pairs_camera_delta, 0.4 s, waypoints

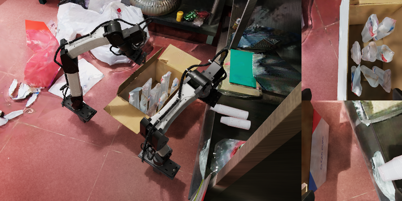R 233 -26 1028, 26 14 95, 81 50 -30, 94. L -71 -216 1169, 29 20 93, 78 51 -36, 94. Camera 1314, 1 -54 -84

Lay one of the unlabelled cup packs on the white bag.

L: position x=+33 y=+22 z=-9 rotation rx=+1.9 ry=-1.5 rz=-2.7
